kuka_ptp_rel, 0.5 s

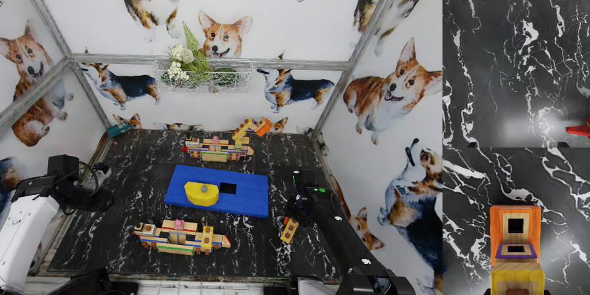R joints -3 72 50 -55 7 32, 240 -336 96, 20 -14 -97, -56 -83 1, 31. L joints 15 67 60 -63 8 22, 249 342 167, 37 -6 -93, -15 -99 0, 53. Camera -49 -51 803, 65 0 -76, 2 -100 2

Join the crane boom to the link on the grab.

R: PTP_REL {A1 0.03, A2 -0.36, A3 -3.70, A4 0.45, A5 -1.10, A6 -0.16}
R: GRIP(0.0)
L: GRIP(53.8)
